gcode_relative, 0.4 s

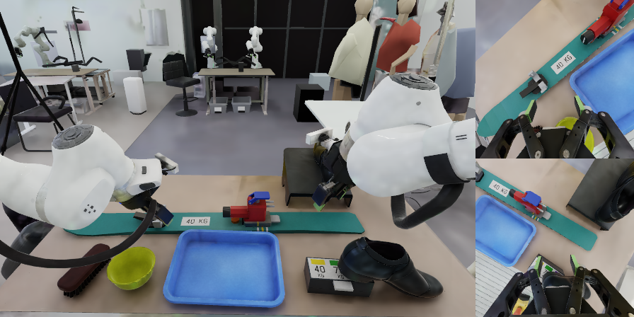R 434 -219 187, 33 14 -93, 55 -83 7, 62. L 464 227 111, 44 -17 -88, -53 -84 -10, 82. Camera -99 1 590, 88 1 -47, 1 -100 0

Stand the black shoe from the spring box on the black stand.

T1 G91 G1 X-70.6 Y-36.6 Z39.6 A-5.5 B14.7 C-11.3 S60.3
